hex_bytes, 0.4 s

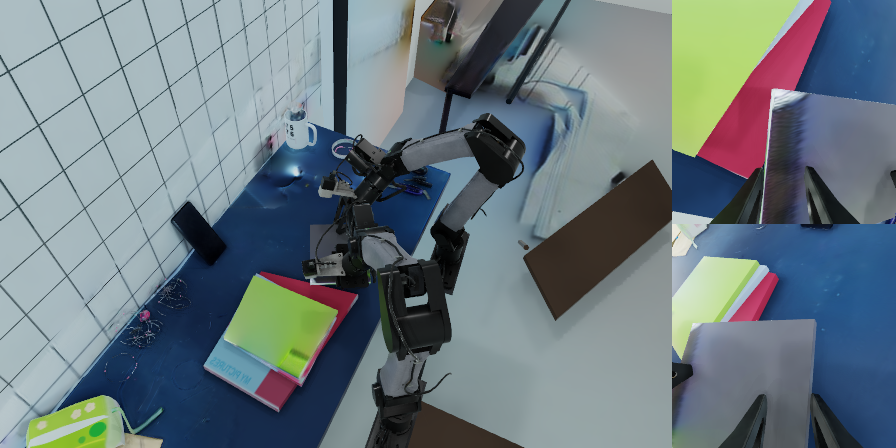R 5 955 852, -63 69 -36, -16 33 93, 37. L 4 963 698, -35 89 30, -14 -37 92, 36. Camera 1050, 0 74 67, 100 0 0

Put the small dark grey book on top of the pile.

9F9450ADD67E9AE9819C1BA5423786807692A0F9D2
